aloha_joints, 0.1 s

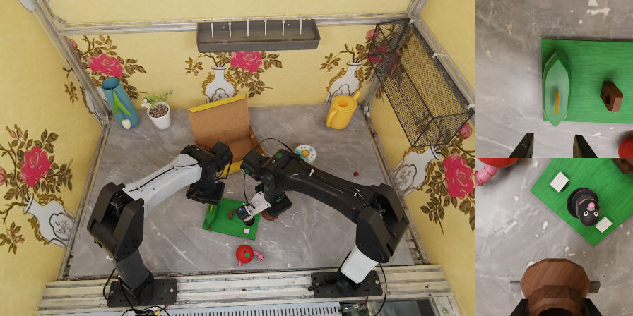R joints 46 97 78 -72 0 -71, 211 -91 125, -1 -2 -100, 90 44 -2, 39. L joints -39 102 79 -67 0 -23, 251 103 101, -1 1 -100, -26 -96 0, 30. Camera -122 11 919, 55 0 -84, -3 -100 -2
[-0.682, 1.781, 1.374, -1.171, 0.000, -0.409, 0.34, 0.795, 1.684, 1.363, -1.262, 0.004, -1.231, 0.45]

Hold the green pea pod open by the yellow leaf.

[-0.682, 1.781, 1.374, -1.171, 0.000, -0.409, 0.34, 0.795, 1.687, 1.366, -1.267, 0.003, -1.228, 0.32]
